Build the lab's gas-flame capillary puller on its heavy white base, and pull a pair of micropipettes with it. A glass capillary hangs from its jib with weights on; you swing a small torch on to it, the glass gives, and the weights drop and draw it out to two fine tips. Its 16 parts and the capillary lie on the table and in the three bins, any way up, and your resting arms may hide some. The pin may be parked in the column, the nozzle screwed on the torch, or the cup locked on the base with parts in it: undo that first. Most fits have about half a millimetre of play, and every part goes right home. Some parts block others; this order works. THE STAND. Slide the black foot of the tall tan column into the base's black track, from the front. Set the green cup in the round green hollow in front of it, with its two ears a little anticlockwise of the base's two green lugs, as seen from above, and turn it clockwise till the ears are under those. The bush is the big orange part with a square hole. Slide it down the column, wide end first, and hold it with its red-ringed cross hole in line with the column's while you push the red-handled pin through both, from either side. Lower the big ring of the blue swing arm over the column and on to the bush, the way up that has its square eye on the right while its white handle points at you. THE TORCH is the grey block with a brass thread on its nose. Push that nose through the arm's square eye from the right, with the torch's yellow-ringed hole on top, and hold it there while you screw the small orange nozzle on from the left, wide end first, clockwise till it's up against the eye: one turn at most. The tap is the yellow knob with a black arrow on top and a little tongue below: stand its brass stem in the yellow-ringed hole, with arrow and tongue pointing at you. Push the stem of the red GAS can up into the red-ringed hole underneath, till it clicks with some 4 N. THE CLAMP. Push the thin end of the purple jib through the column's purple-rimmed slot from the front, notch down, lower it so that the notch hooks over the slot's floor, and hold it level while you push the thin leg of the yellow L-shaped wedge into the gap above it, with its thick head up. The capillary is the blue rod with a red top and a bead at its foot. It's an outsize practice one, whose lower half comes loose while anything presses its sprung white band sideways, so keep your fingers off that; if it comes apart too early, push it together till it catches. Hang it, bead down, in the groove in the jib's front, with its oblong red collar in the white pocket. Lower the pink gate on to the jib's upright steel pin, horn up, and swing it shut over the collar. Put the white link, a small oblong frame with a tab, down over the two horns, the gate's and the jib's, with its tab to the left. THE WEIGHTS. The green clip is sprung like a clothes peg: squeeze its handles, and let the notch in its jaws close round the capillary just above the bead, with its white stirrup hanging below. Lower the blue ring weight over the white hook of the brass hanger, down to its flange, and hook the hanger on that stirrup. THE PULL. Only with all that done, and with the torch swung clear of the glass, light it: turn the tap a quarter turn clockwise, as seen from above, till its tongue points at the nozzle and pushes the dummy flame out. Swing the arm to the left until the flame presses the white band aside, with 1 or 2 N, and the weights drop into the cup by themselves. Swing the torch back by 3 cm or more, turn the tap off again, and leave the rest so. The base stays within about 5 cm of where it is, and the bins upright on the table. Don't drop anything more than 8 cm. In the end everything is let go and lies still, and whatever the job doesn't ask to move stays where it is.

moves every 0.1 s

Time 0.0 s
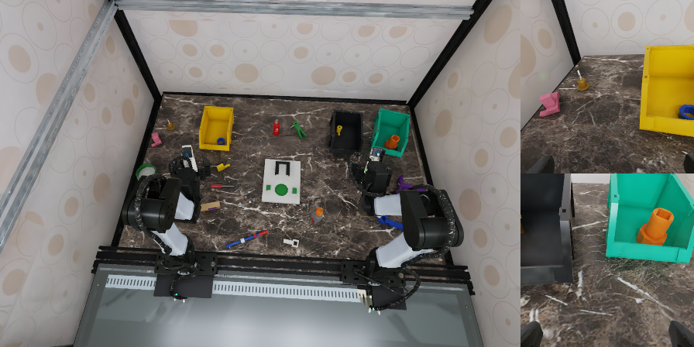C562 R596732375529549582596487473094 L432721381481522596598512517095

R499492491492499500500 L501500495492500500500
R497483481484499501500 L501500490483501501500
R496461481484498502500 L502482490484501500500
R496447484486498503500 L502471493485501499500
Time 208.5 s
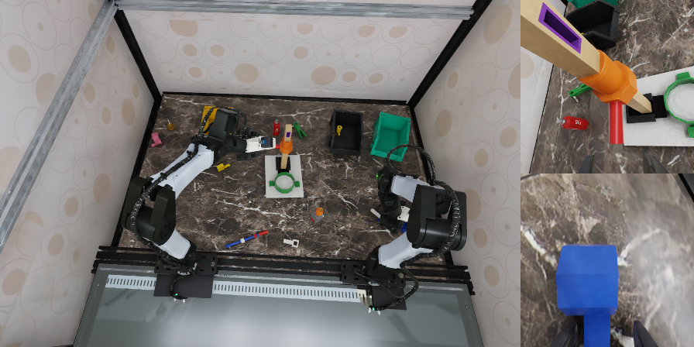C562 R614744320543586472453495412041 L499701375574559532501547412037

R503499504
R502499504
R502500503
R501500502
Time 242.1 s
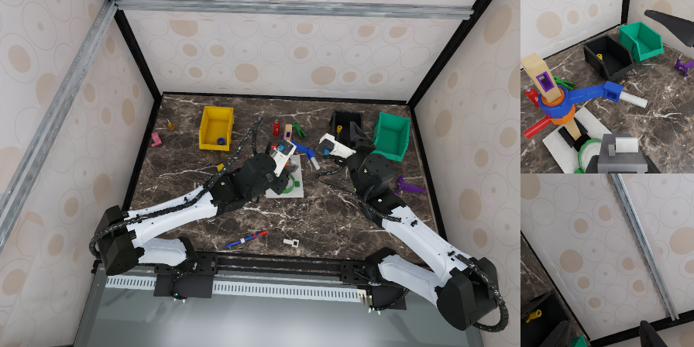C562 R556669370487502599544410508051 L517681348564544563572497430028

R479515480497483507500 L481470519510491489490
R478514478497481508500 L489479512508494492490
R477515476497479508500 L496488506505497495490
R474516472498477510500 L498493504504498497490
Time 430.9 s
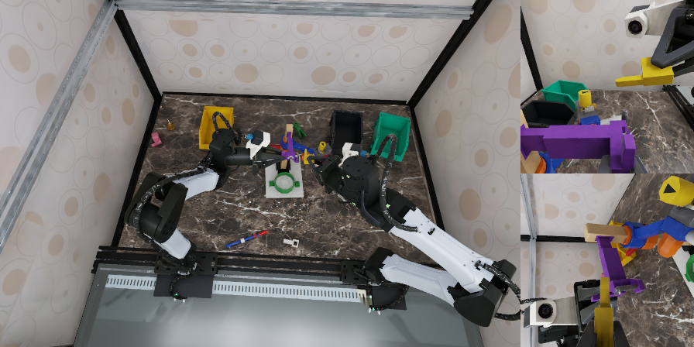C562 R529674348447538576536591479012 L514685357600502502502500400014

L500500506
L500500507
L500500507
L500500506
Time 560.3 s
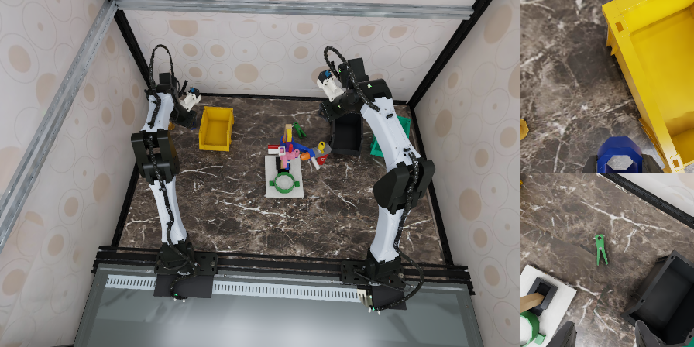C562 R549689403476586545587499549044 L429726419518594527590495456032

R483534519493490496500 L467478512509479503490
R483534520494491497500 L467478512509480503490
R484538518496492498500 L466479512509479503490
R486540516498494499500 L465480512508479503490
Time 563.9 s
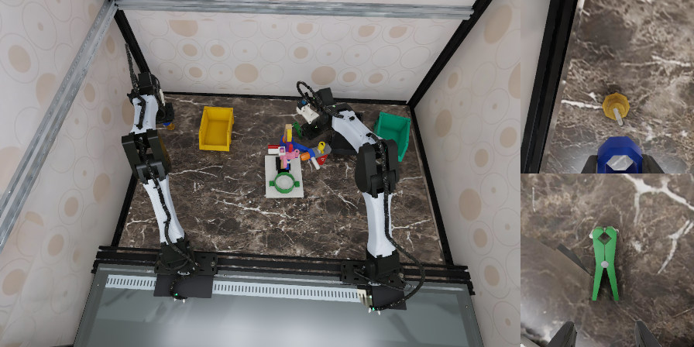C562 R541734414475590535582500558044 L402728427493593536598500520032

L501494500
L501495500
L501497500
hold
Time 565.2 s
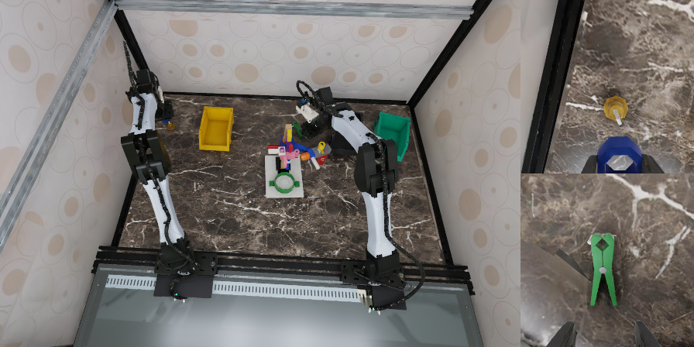C562 R541734415475590536582500558044 L401724428492592539598500520032

R495521507 L499512508
R494520507 L500518507497501500490
R493517508 L500521507497502499490
R493513508 L500526504496502499490
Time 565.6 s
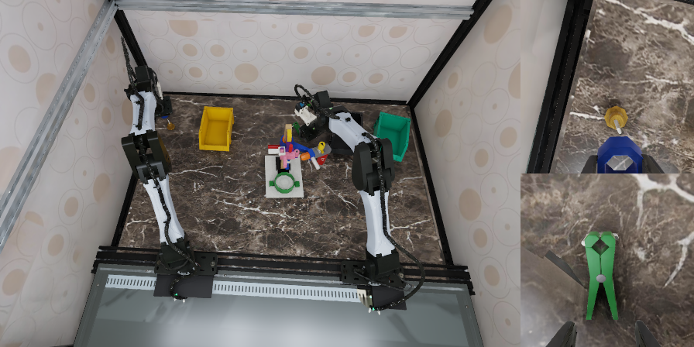C562 R540740416475590535582500558044 L401722431491590542598501520032

R493511507 L501528503495501499490
R494510506 L501528504495501499490
R495511506501500500500 L500526506496501499490
R495513506 L501526505496501499490
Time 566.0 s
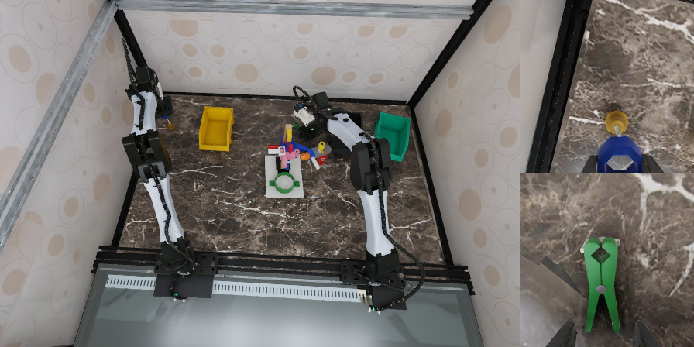C562 R539742418475590535582500558044 L400724432491590542598501519032

R495512505 L501525504496501499490
R496509503 L502525502496501499490
R496506502 L502524501496501499490
R496503503 L502523500496501499490
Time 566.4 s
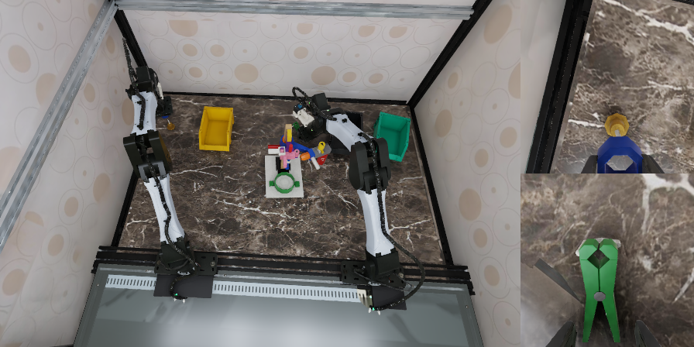C562 R539744418475590535582500558044 L400724433491590542598501519032

R496503502 L502523500496501499490
R496503502 L502523500496501499490
R497504502 L502521500496501499490
R499504501 L502515501497501499490
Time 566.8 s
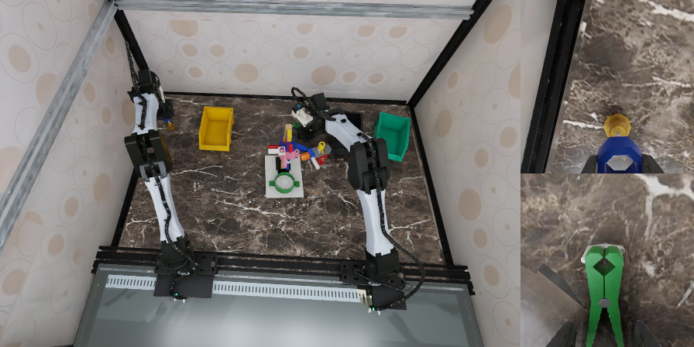C562 R538744418475590536581500558044 L400730432492592538598501519032

R501503501 L501504502
L501496502
L501493500
L501496499
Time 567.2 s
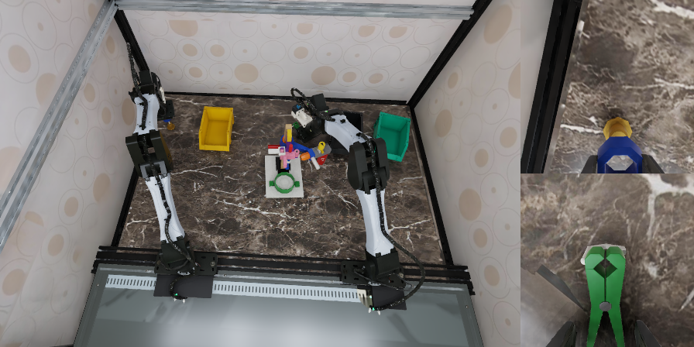C562 R538745418475590535581500558044 L400731433492592538598501519032

L501497498
L501497499
L500496500
L500496500
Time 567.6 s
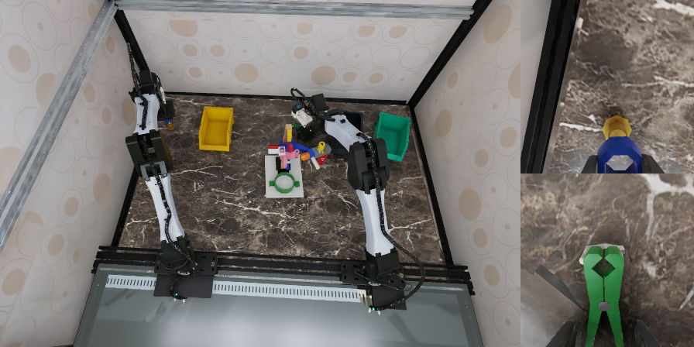C562 R538745419475590536581500558044 L401731433492592537598501519032

L500496500
L500497500
L500497500
L500497500
L500497500
L500497500
L500497500
L500498500
L500498500
L500498500
R500500499499500500460 L500501502
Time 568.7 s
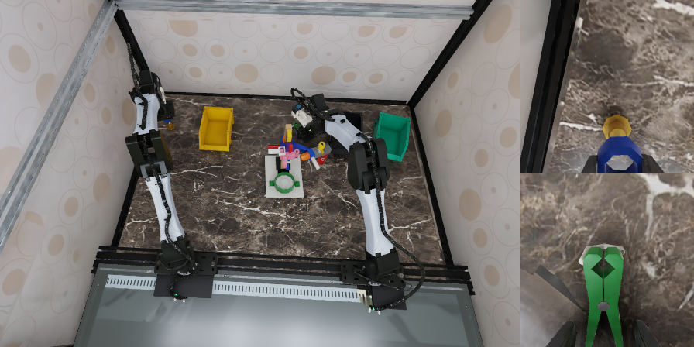C562 R538744419475590536582500558033 L401731433492592537598501519032

R500500499499500500460 L500503503502500501490
R500501499499500500478 L500506504
R500503497499500500489 L500506504
R500503497498500499489 L499505505
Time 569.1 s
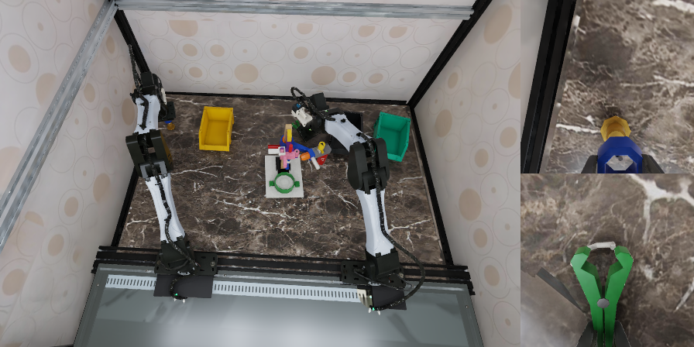C562 R538744419475590536582499558012 L401732433492592538598501518032

R500503497499500499489 L499507504
R501503498 L499510502
R500502499 L499511500
L499509501
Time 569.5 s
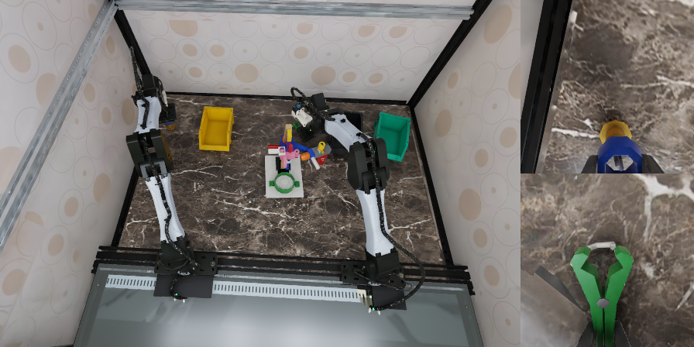C562 R538744419475590536582499558012 L401735433492592538598501518032

L499507502
L499506503
L499505503
R500501499 L499503503
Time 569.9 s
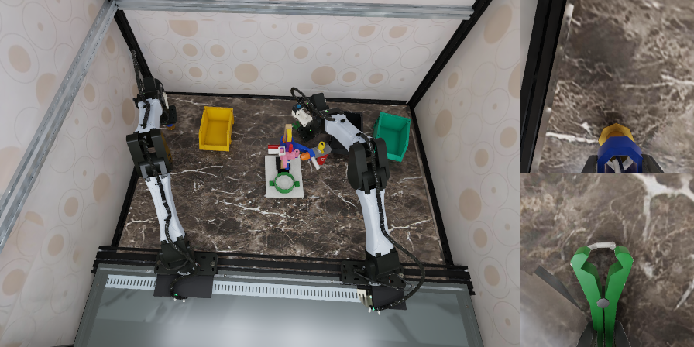C562 R538744419476590536582499558012 L401738433492592538598501518032

L499504502
L499504502
L499506502
L499507501
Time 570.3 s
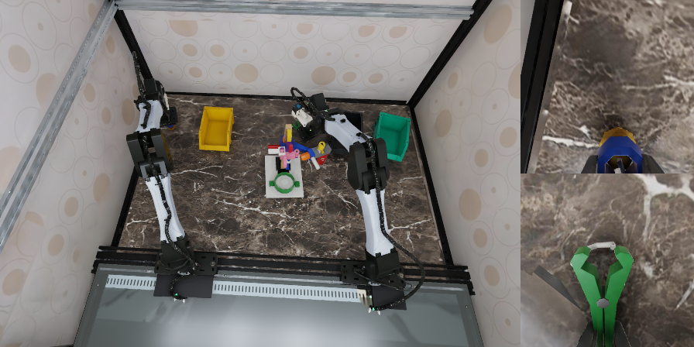C562 R538744419476590536582499558012 L401740433492592539598501518032

L499507501
L499508501
L499507501
L499508501
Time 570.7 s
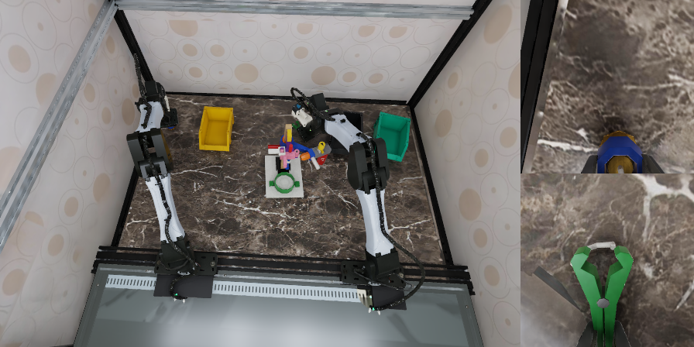C562 R538744419476590536582499558012 L401742433492592539598501518032

L499507501
L499507501500500500490
L499506501
L499507500
L499507500
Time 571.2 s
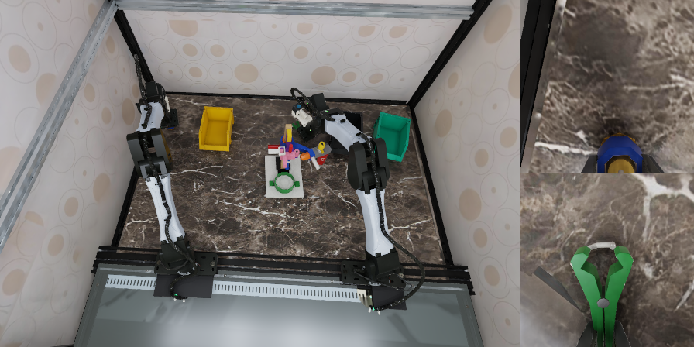C562 R538744419476590536582499558012 L401743433492592539598501518032

L499507500
L499505500
L499505500
L499505500
L499505500
L500505499
L500505499
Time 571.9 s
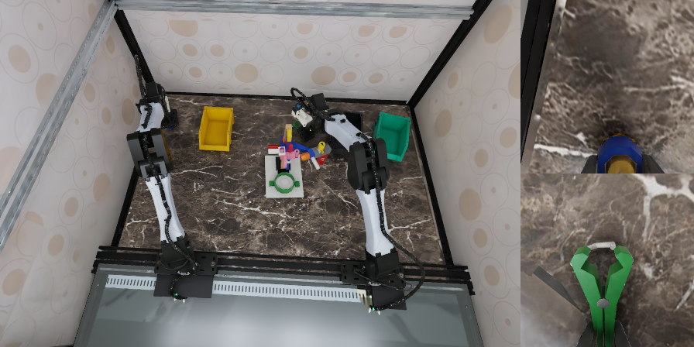C562 R538744419476590536582499558012 L401743433492592539598501518032

L500505499
L500504499
L500503499
L500503499
L500503499
L500503499
L500503499
L500503499
L500503499
L499503499
L500503499
L500503499
L500503499
L500503499
L500503499
L500503499
L500503499
R500486495498500500490 L500503499499500499515
R500471492496500500490 L500503499499500499515
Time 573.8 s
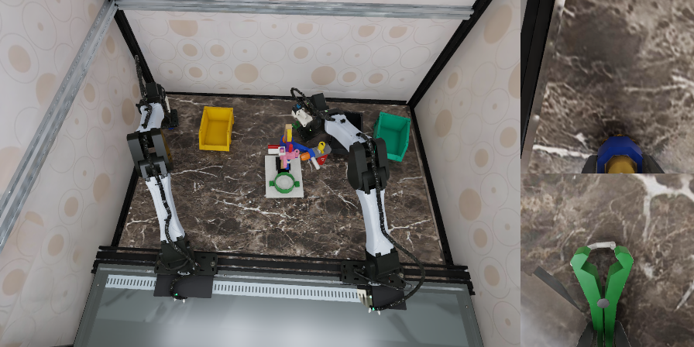C562 R538744418476591535582499558012 L401744433492592539598501518038

R500463491495500500490 L501503500499500499514
R494451496499499505490 L501501500
R487441508505499511490 L501497500
R481433515509498515490 L500495500500500500500
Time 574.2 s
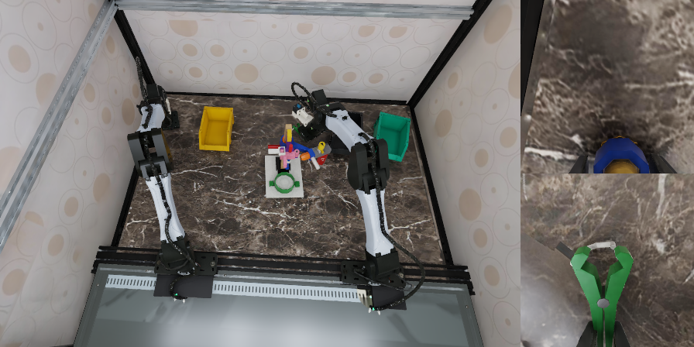C562 R538739414475593526581506558012 L401746432493592538598501518046

R473421522513498521490 L503474493501501500500
R478430521513499518490 L503474493
R474428521514498522490 L507455487502501500500
R472425520514498524490 L520439486507504497500
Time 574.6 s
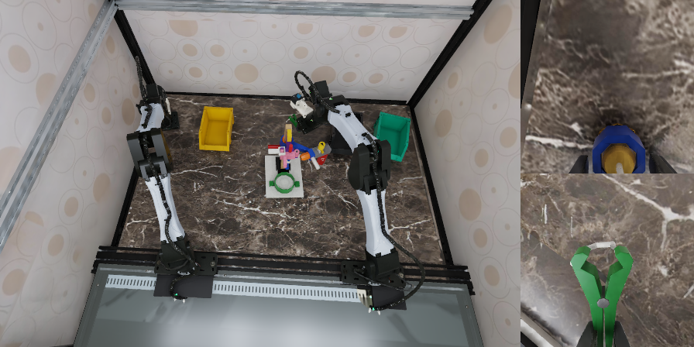C562 R532728416462588528579515560012 L402743430494593536598500517046

R477433520513498521490 L519443489507504497500
R475424521515498523490 L530438492511506496500
R481433520514498518490 L524457498509505497500
R476426520515498521490 L534459491508507495500
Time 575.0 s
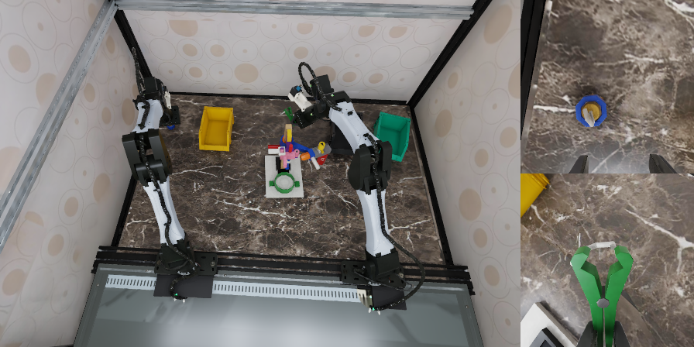C562 R526719417449581530575525561012 L409730427499591542599495513046

R472418521517497525490 L540452491510508494500
R477431518514498521490 L532457492509506495500
R476426518515497523490 L537446495512507494500
R473419519516497525490 L540444494513508493500
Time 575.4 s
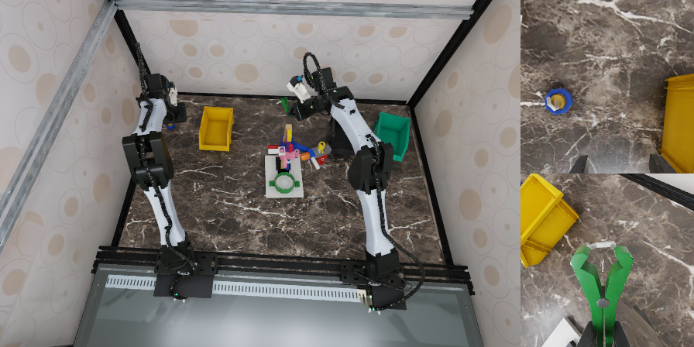C562 R521708420437571533570534563012 L419720424507588546599489505046

R477429518516497521490 L531457492510506494500
R476428520517497523490 L536453491511506494500
R474427520517497524490 L540449491511507493500
R468421516519500525490 L547443487512508491500
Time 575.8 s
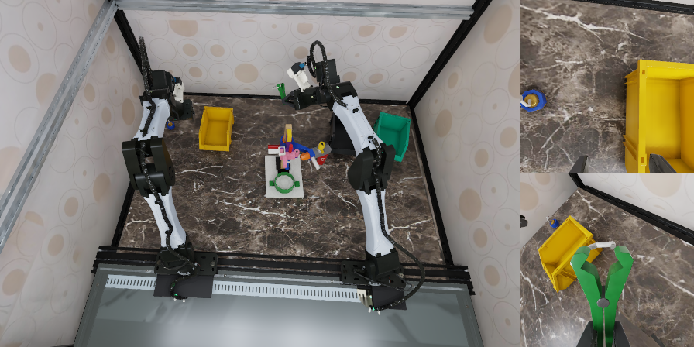C562 R515694423426556538564540565012 L430710421516584551599484496046

R464419511520502524490 L553436487514509490500
R463430498516504519490 L548441485512509491500
R474429497517503516490 L531458489509505493500
R487428502519503513490 L516475493505502495500
